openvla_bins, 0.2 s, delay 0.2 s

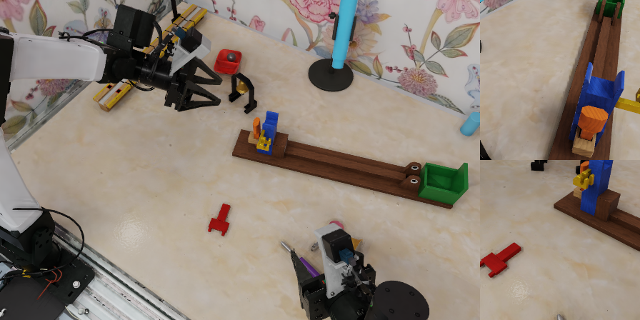R 111 142 603, -34 -54 77, 93 -33 18, 53. L -51 -139 776, 93 24 27, -2 79 -61, 58. Camera 714, -1 -55 -83

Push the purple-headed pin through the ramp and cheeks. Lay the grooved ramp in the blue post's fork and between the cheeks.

146 134 134 125 128 120 108 114 119 132 125 112 119 177
